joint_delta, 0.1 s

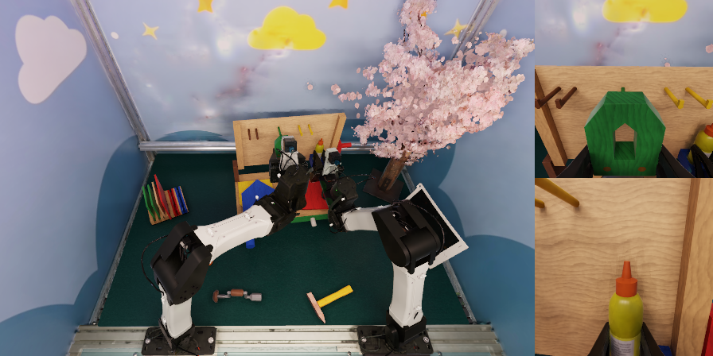R joints 23 116 58 72 9 -1, 516 -120 250, 94 22 24, 23 -97 -1, 26. L joints -49 106 81 24 -56 0, 434 11 340, 99 11 0, 11 -99 1, 52. Camera -124 68 897, 63 -1 -77, -1 -100 1

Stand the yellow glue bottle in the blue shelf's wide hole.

R498512496512498499474 L500500500500500500458
